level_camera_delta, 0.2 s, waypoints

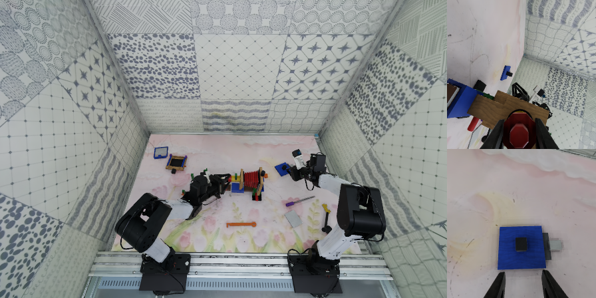R 369 834 525, -27 71 66, 93 0 38, 37. L 21 771 429, 73 25 64, 0 -93 37, 32. Camera 906, 0 78 62, 100 0 0

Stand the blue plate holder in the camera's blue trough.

R499503501500500500501 L500500500500500500468
